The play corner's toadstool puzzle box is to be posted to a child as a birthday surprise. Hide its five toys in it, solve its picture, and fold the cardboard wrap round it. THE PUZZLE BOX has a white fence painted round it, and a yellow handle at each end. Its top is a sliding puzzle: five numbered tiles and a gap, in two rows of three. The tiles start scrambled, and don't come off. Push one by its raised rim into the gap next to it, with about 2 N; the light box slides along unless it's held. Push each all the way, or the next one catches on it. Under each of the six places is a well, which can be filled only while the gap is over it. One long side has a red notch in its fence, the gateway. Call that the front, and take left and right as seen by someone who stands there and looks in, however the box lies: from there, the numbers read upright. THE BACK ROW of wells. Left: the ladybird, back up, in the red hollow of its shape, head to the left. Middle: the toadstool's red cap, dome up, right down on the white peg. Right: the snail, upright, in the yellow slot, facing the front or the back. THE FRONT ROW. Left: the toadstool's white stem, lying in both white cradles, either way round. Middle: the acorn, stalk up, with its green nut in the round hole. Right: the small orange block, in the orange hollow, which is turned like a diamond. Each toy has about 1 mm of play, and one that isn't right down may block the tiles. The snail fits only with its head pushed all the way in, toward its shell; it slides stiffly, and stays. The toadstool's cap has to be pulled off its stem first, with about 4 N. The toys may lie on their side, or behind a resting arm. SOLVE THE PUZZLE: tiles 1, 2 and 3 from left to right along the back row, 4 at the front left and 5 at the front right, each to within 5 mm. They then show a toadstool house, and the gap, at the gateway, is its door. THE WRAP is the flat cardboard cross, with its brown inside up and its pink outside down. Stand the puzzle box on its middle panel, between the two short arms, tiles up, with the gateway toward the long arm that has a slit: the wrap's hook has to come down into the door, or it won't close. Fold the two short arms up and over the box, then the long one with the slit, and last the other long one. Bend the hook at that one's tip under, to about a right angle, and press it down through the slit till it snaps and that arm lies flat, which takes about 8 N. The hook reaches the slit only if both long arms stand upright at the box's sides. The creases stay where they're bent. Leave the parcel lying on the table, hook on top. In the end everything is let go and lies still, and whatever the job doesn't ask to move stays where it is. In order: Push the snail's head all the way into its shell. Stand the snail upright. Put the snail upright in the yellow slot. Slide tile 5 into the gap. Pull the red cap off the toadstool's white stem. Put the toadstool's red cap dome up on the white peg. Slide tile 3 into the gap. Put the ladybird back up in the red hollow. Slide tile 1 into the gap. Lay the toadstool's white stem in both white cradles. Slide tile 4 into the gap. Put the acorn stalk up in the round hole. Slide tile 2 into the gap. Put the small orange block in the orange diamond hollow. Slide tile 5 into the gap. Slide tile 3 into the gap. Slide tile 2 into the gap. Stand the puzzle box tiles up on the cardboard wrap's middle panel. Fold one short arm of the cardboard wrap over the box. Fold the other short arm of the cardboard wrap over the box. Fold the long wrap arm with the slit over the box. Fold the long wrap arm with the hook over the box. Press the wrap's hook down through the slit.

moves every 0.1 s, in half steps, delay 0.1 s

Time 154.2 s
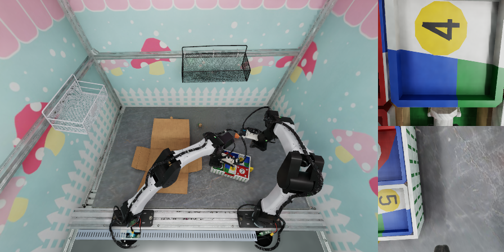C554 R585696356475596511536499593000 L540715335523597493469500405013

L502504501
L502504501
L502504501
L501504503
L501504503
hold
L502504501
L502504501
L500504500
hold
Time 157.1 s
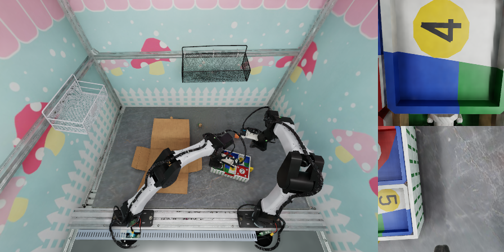C554 R585696356475596511536499593000 L541716336525597493469501405020

hold
L495498497498500504500
L491498495
L488480493496500507500
L482462491495500509500
L480438491495500509500
L478426495499500506500
L476418503501500503500
L475412509504500500500
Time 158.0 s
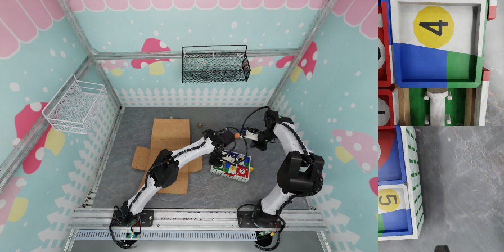C554 R585696356475596511536499593000 L539707334522597491469498405020

L478426511
L483446511
L486466506
L492480507
L496482507
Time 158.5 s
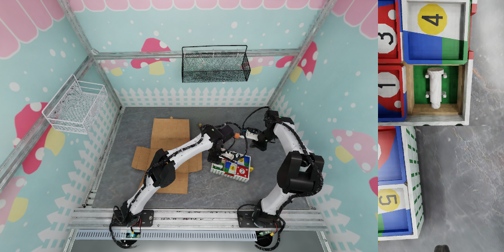C554 R585696356475596511536499593000 L537701335522597492469499405020

L497480510
L497480510
L497482510
L497482510
L499482511
L497482510
L499482511
L499482511
L497482510
L499482511
L499482511
L499482511
L499482511
L497482510
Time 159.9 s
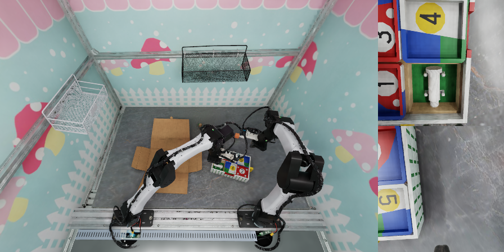C554 R585696356475596511536499593000 L536700335522597492469499405020

L498486508
L496492507
L497492505
L497492505
L497492505
L497492505
R503500504501502498500 L456486515505500491525
R503500506501506498500 L416478525507502483525
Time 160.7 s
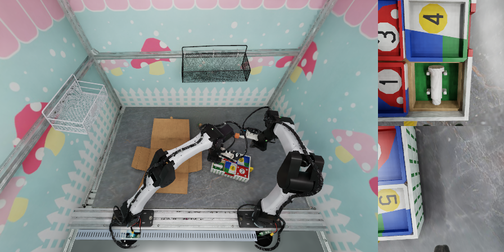C554 R585696356475596511536499593000 L536699335522597492469500405031

R469508481501510494500 L368474527504500484514
R435516456500514491500 L363464531504500480500
R396522424498514487500 L368474522503502481500
R380514411499516486500 L366490508499504486500
R381512416505514487500 L367498504495506488500
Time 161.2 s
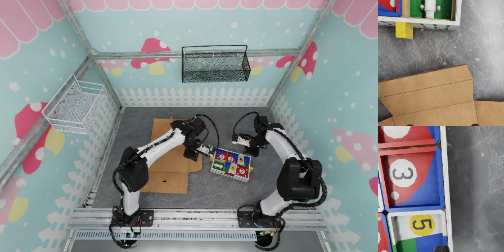C554 R569700344478597506536502593000 L503693340527596495474502403045

R385518423506512489500 L363498502493506487500
R423538450506510492500 L362496503493506487500
R456554476507508495500 L360496495490506488500
R493550496506510494500 L376498495490500488500
R504536505506508494500 L391502496490496490500
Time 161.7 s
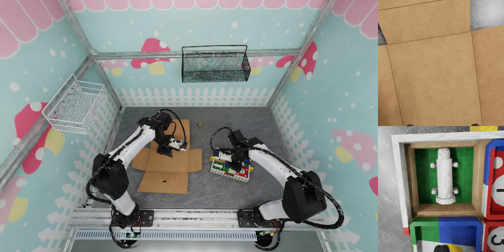C554 R552708330482598505534502594000 L471690346533595497480504402045

R505522507505506496500 L440508489490500493500
R505522503501504494500 L483510482490504493500
R506524497498504492500 L509512475489508494500
R506524492496502491500 L515512476489506494500
R508526489495502493500 L514512478489504494500
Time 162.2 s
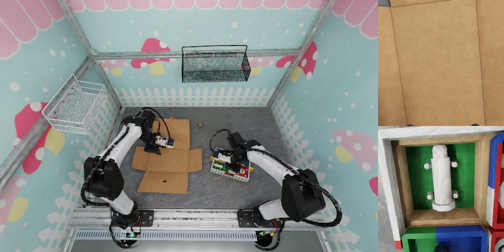C554 R552710331484599505535501594000 L462690348534594499483505402045

R509526487493502492500 L513512480489504494500
R506532485492504494500 L513512480489504494500
R501536485491504495500 L513512480489504494500
R473538495493504496500 L513512480489502494500
R445540505492504498500 L513512480489502494500
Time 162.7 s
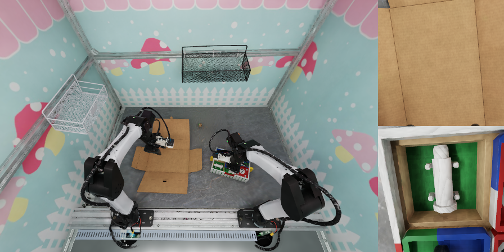C554 R551710331484599505536501593000 L462690347534594498482505402045

R437540507491504495500 L510510481491502495500
R443542506489504494500 L508510484493502496500
R460544499490504493500 L508510484493502496500
R471544496490504493500 L508508486493502496500
R478544495492502494500 L509506487493502496500
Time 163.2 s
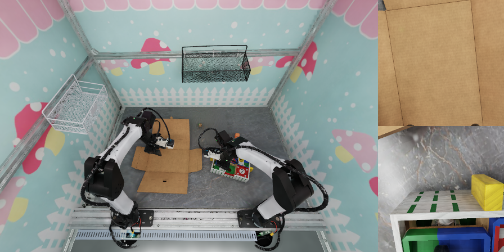C554 R537710335481598506535501594000 L462690346535594497482504402045

R480544494492502494500 L508506489493502496500
R485542494493500496500 L508506489493502496500
R480540499 L508506489495500497500
R484540496 L508506489495500497500
R488540493495498497500 L508506489495500497500
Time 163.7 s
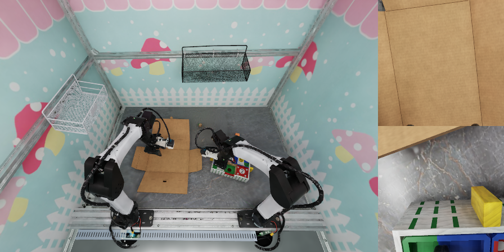C554 R536710336483599505535502594000 L462690346535594497481503402045

R499536488494500494500 L508506489495500497500
R511530488494502490500 L508506489495500497500
R507516495498502495500 L507506490495502497500
R503502499502502496500 L507506490495500497500
R503484495502500496500 L507506490495500497500
R504468493499496497500 L507506490495500497500
R535448480501494503500 L507506490495500497500
R565430476506494510500 L507506490495500497500
R584424475511500513500 L507506490495500497500
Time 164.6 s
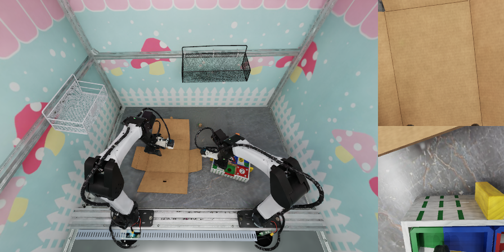C554 R539705335483598504534502594000 L462690346535594497481503402045

R590434476510504510500 L507506490495500497500
R555466477504500505500 L506506489495500497500
R526492480 L505506491
R508506481497494501500 L503504495
R501506485 L502502496
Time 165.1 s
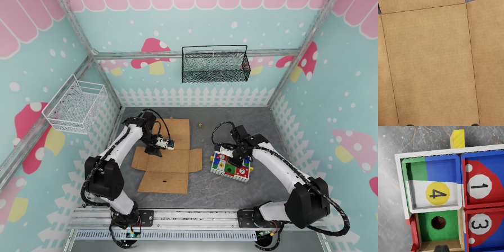C554 R551696333479597510537498593000 L463691345536593495481502402045

R501502489
R500500491
R500500491
R501500494
R502500492
R502500492
R500500491
R500500491
R502500492
R502500492
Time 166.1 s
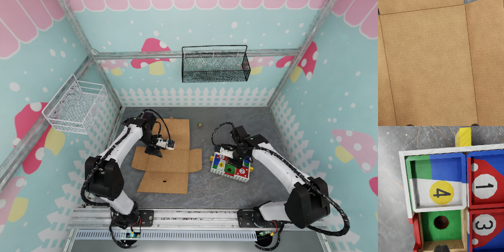C554 R550697333479597509536499593000 L463691345536593494481501402045

R502500492
R502500492
R502500492
R500500491
R500500491
R501500494
R502500492
R502500492
R499500493
R502500492
R502500492
R479496548517512516540
R457494602533524531540
R440494647545534542532
R436498670549540549509
R435496676547540552505
R436488679550538556500
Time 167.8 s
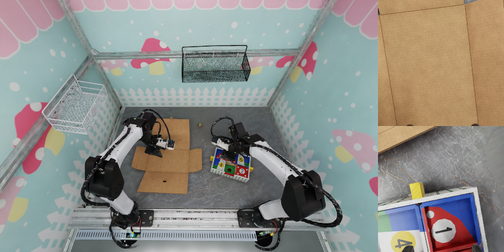C554 R542699353465588531552491585047 L463691345536593494481501402045

R437480677550534559500
R438476676549532560500
R440470672548528562500
R442466673550524563500
R445468666550520559500
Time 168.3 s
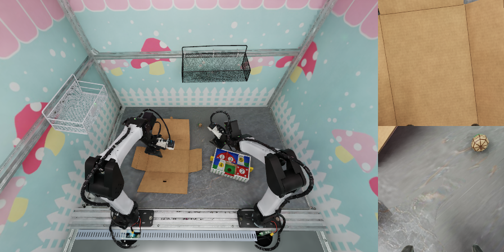C554 R532707380450569553569495572048 L463691345536593494481501402045

R448466661551518557500
R461490624543514543500
R473516588531510530500
R486498556524506519500
R491470543523504517500
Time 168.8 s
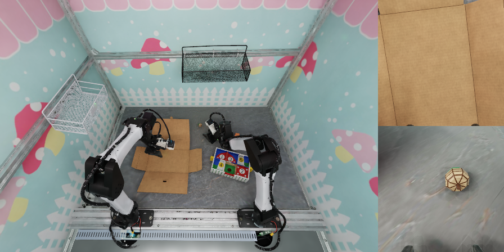C554 R526720397444553563575502566048 L463691345536593494481501402045

R495450536520504513500
R495454531519502510500
R497458528518502509500
R499460527518502509500
R499462527516502508500
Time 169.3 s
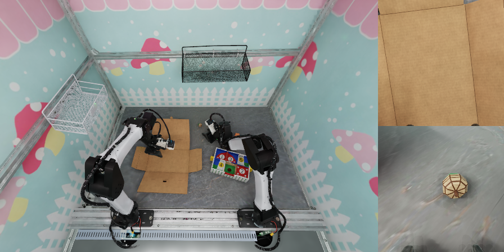C554 R525719398443551564575502566048 L463691345536593494481501402045

R499462527516504508500
R500464525516504508500
R498464524517504507500
R498464524517504507500
R498466524515504506500
R498466524515504506500
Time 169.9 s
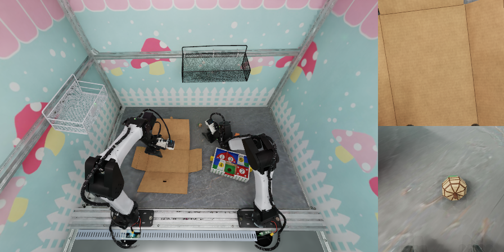C554 R525718398442550565575502566048 L463691345536593494481501402045

R498466524515504506500
R498466524515504506500
R498466524515504506500
R499468522515502506500
R501474519512502504500
R502484513507502504500
R502492508
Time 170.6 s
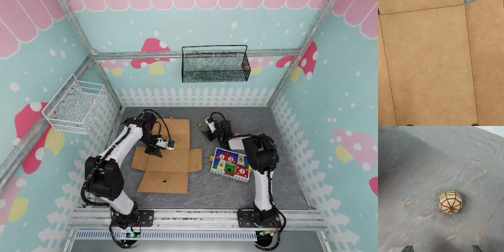C554 R525715400442546567576500565048 L463691345536593494481501402045

R503494506
R503496506
R504496505
R504496505
R504496505
R493506521502492501500
R486514535500486500500
R482516538498482499500
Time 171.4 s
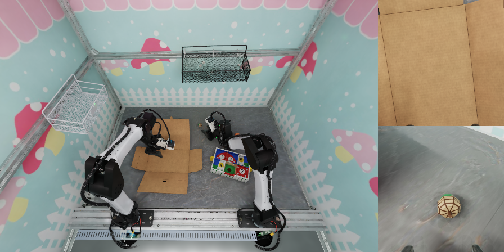C554 R524715404440543567575501566048 L463691345536593494481501402045

R482520525497486496500
R482520513496490498500
R482522508496494498500
R485520503496496498500
R486516501496496498500
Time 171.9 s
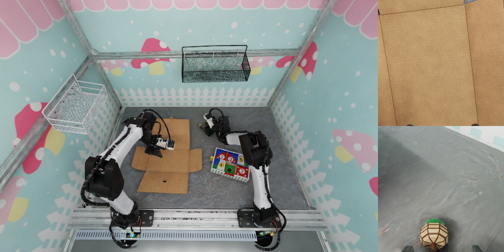C554 R522717410438543566573500569048 L463691345536593494481501402045

R486514504
R484512505
R483514502
R482516500495496497500
R483516498495496497500
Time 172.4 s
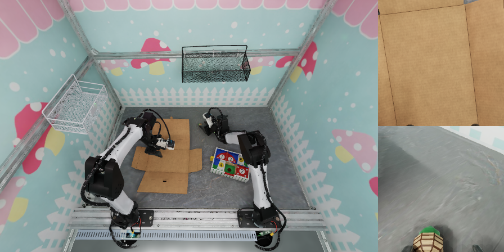C554 R520717413438542566572500569048 L463691345536593494481501402045

R484516496495498497500
R488516493
R490514493
R494512494
R496512495
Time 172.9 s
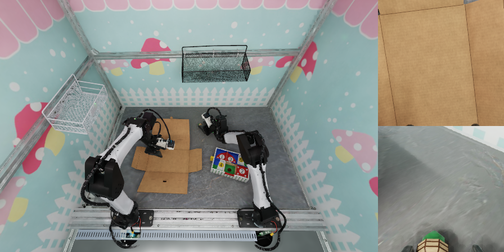C554 R519718413437542565572500570048 L463691345536593494481501402045

R496510495
R496512495
R496512495
R495512493
R495512493
R495512493
R497512494
R495512493
R497510494
R496510495
R497510496
R497510496
R497508496
R497508496
R497508496
R497508496
R497508496
R497508496
R496506498
hold
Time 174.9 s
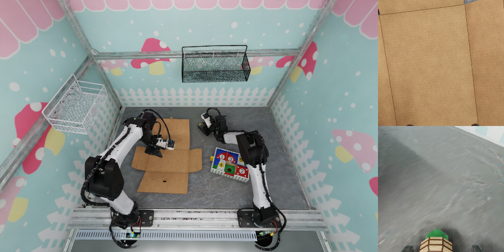C554 R519719412437544564572500570048 L463691345536593494481501402045

hold
hold
R500498500503500499495
R500498500503498499495
R500500500501498498490
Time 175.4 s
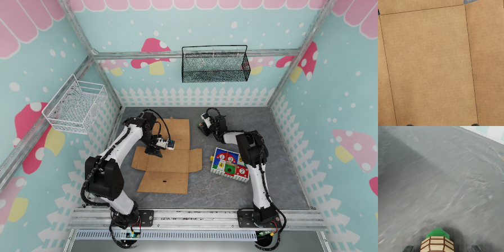C554 R519719412438544564572500570044 L463691345536593494481501402045

R500498500500498500490
R500498500500500500490
R500500500502498501490
R501500498503498499490
R500500500503498499490
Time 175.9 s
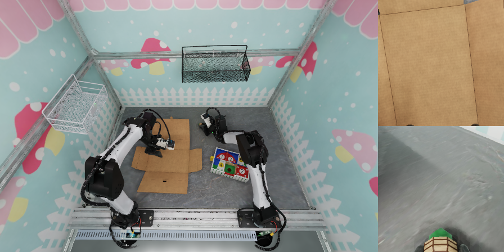C554 R519719412438544564572501570025 L463691345536593494481501402045

R500498500503498499490
R500498500502498501490
R501500498502500501495
R500498500502498501495
R500500500503498499495
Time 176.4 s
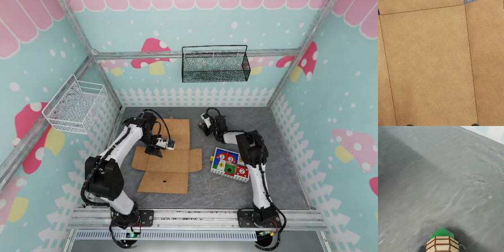C554 R519719412438544564572501570024 L463691345536593494481501402045

R500498500503498499505
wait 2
R508484486488502498500
R512468473472506497500
R525426450453516495500
R535386430438524497500
R548370401433534498500
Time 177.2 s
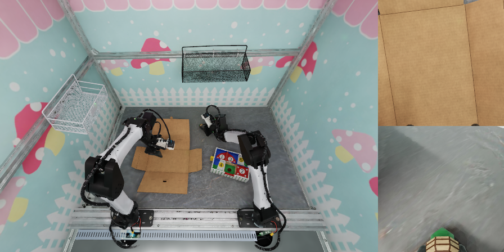C554 R521716407442558558575511565024 L463691345536593494481501402045

R558376379431542497500
R570428347426546494500
R578480329419550491500
R585516312414552486500
R588528305413552481500
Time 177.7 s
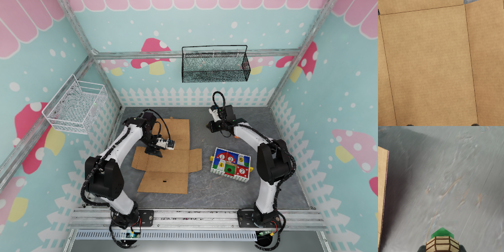C554 R531696386457578546589528536024 L463691345536593494481501402045

R588518305417552476500
R589506307423552475500
R589502307429554471500
R590504306431554468500
R585508314436552466500
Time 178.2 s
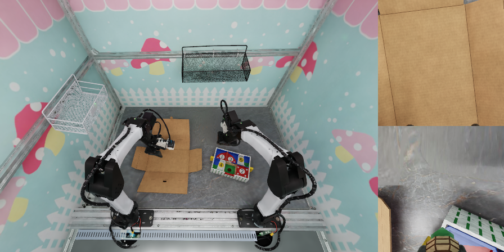C554 R544696356478596519597523496024 L463691345536593494481501402045

R582510326441550466500
R566530359451538469500
R552546385458528473500
R536540420470518480500
R526522443480510487500
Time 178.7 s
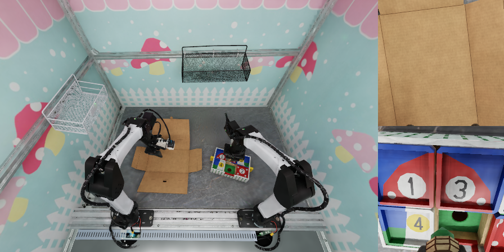C554 R553701336494600497596505472024 L463691345536593494481501402045

R520508463489506492500
R518506466490504493500
R518506466488504493500
R518506466489502494500
R518506466489502494500
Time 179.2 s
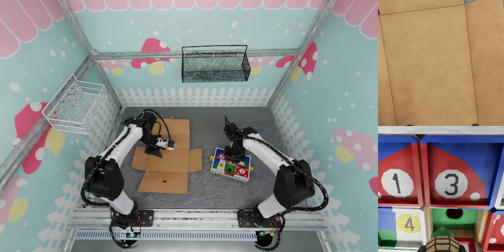C554 R553701335495600496595504470024 L463691345536593494481501402045

R518506466489502494500
R518506466489502494500
R518504466489502494500
R518504466489502494500
R516502470491502495500
R513500475493502496500
R513498475494502494500
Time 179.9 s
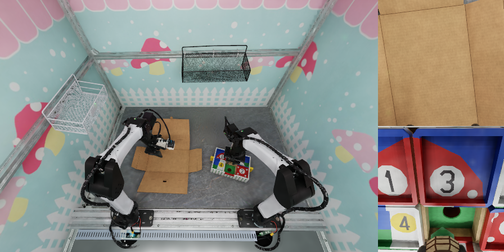C554 R554702334496600494595502470024 L463691345536593494481501402045

R512498477494502494500
R512498477493502496500
R512498477493502496500
R512498477493500496500
R512498477493500496500
R512498477493500496500
R512498477493500496500
R512498477493500496500
R510498481495500497500
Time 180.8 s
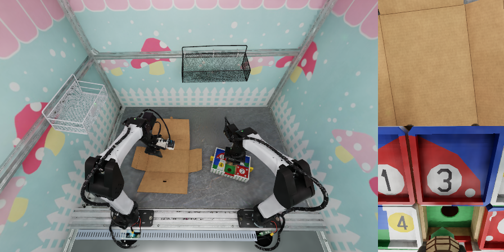C554 R554702333497600493595501470024 L463691345536593494481501402045

R508498486
R505498491
R502498496
R502498496
R498520504503500499500
R496536507506500501500
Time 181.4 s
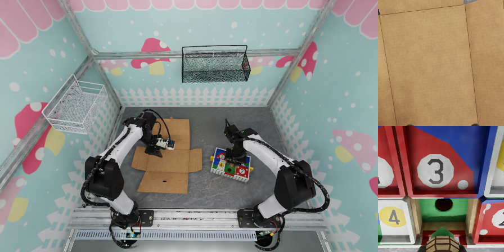C554 R555702331498600491595500470024 L463691345536593494481501402045

R494538511506502501500
R494534511506502501500
R493530512505502503500
R495526509
R494522506
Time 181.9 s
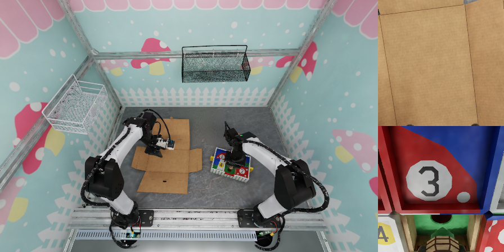C554 R556708330498600492595500469024 L463691345536593494481501402045

R494520506502500501500
R495522504
R496520503
R495518504
R494518506
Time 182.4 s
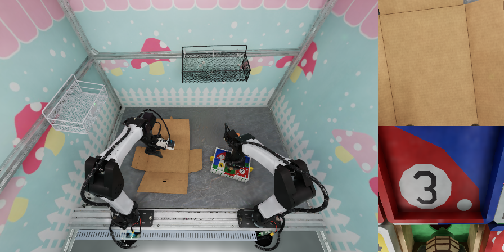C554 R556710330497600492595500469024 L463691345536593494481501402045

R494520506
R494522506
R495524504
R495526504
R496526503
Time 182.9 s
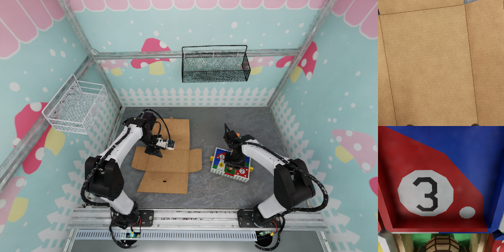C554 R555712330497600493595500469024 L463691345536593494481501402045

R496526503496500498500
R496522503
R495516504
R495512504
R495510504
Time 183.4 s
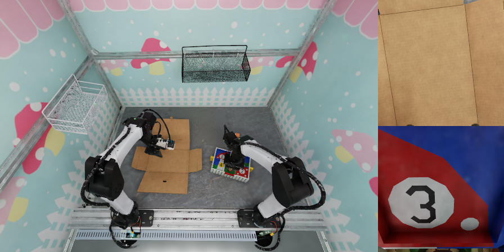C554 R555714330498600492595500469024 L463691345536593494481501402045

R495510504
R495510504
R498510504
R498506504
R501504503
R499502502502502501514
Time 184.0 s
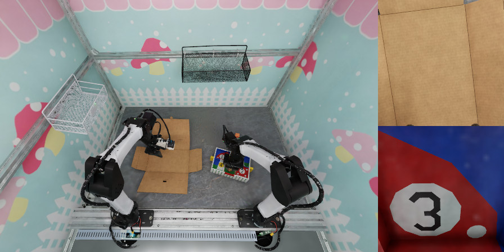C554 R555715330498600491595499470024 L463691345536593494481501402045

R499502502502500501507
hold
hold
hold
hold
